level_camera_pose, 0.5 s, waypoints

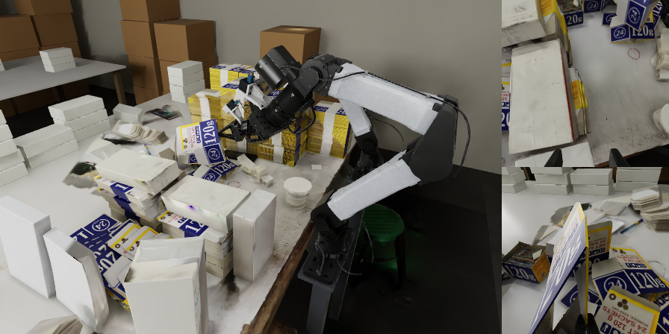R -114 511 1111, -95 30 13, 16 9 98, 2. L 11 333 712, -48 75 46, 68 -1 73, 36. Camera 715, 0 51 86, 100 0 0
R472628528405530513516509598002 L503583428452575546568499573036

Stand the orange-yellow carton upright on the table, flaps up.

R478616515405513471488571569001 L490588449469553579553441561036
